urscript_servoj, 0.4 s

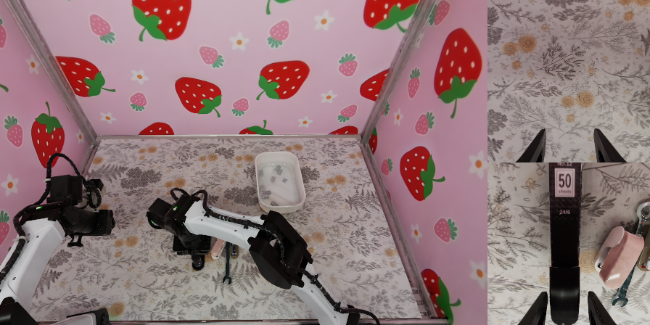R joints 62 130 111 -70 4 61, 224 80 66, 7 -2 -100, 0 -100 2, 41. L joints 10 70 53 -50 4 9, 272 344 141, 41 0 -91, 0 -100 0, 49. Camera -121 -59 885, 64 0 -77, -1 -100 0
servoj([1.0774, 2.2644, 1.9381, -1.2208, 0.0773, 1.0710]) # right
rq_move(145) # right
servoj([0.1731, 1.2185, 0.9290, -0.8698, 0.0627, 0.1609]) # left
rq_move(124) # left

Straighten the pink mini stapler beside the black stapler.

servoj([1.0536, 2.1625, 1.8543, -1.1422, 0.0678, 1.2336]) # right
rq_move(143) # right
rq_move(121) # left
